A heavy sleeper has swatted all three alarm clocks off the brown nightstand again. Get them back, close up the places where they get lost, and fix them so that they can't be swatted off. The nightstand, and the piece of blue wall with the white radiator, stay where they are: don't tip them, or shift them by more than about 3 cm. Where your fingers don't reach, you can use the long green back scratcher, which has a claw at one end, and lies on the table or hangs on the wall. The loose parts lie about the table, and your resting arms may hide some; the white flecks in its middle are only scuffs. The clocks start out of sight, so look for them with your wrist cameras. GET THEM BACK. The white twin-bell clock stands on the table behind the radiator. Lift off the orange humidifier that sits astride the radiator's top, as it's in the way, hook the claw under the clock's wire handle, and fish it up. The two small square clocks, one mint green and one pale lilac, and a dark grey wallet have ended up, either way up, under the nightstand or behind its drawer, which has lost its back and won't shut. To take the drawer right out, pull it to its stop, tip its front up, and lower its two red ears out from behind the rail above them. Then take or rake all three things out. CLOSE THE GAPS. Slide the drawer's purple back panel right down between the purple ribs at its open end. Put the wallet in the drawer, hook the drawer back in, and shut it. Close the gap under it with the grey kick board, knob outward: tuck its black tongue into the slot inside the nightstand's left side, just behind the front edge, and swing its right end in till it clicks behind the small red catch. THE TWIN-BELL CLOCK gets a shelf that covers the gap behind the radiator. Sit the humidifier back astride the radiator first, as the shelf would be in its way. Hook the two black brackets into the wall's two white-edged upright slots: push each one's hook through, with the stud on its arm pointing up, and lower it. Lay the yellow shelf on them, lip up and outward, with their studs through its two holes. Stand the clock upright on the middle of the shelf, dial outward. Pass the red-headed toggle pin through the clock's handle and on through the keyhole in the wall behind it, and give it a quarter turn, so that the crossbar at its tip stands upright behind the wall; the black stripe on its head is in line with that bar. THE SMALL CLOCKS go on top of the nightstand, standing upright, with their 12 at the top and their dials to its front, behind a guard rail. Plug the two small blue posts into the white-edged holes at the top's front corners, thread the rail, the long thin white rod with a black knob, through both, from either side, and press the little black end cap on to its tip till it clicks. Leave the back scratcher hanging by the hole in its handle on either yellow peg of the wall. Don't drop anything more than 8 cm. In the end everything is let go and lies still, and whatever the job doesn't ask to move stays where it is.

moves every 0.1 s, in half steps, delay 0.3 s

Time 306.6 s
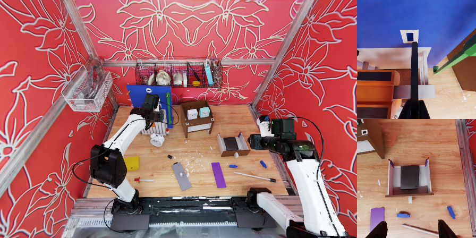C549 R590652344500577564600500500059 L466662394509574566599499488008

L499498497
L499498497
L499498497
L499498497
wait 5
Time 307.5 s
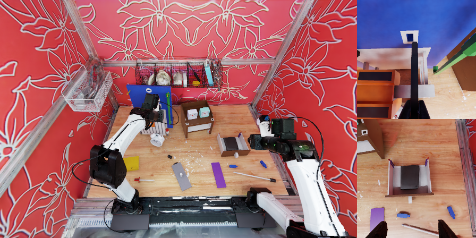C549 R590652344500577564600500500059 L466661394509574566599499488008

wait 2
L495500502500496500493
L489498506500492500493
L489498506500492500493
L490498507500492500493
L491498505500494500493
L493498506
L493498506
L493498506
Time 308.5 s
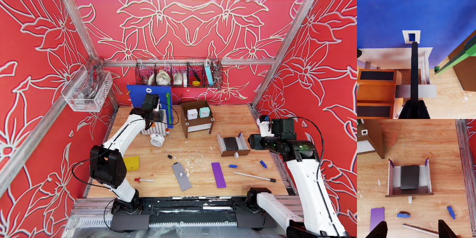C549 R590652344500577564600500500059 L466661394508574567599500488008

L494498504
L496498505
L498498504
hold
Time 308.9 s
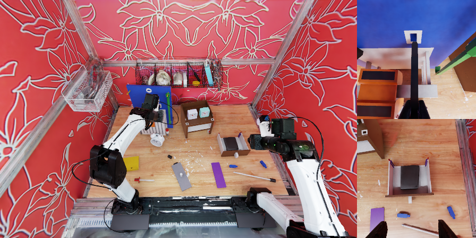C549 R590652344500577564600500500059 L466661394508574567599500489008

L499504502
L499508502
L500508500
L502506501
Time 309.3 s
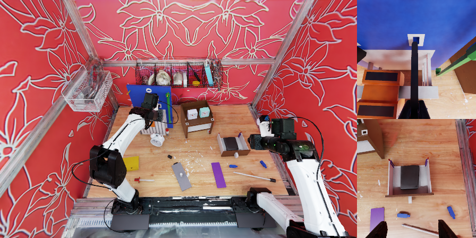C549 R590652344500577564600500500059 L465660394507574567600499491008

hold
hold
hold
hold
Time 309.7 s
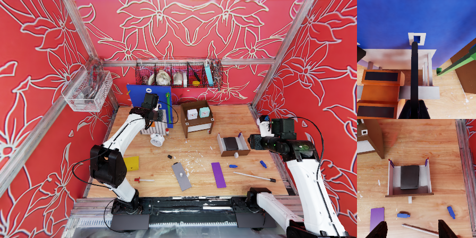C549 R590652344500577564600500500059 L465661394507574567600499491008

L505502503
L510502507
L509502513
L506498516
L504492511
L505488504504502497493
L504484502
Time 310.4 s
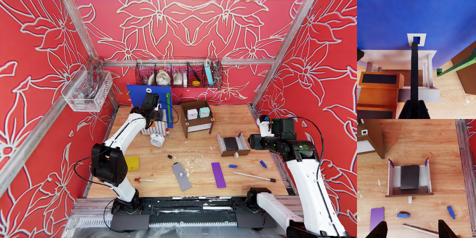C549 R590652344500577564600500500059 L465662396506575566600500491008

L504484500505502498493
L504486502
L505488504
L504490506503500499493
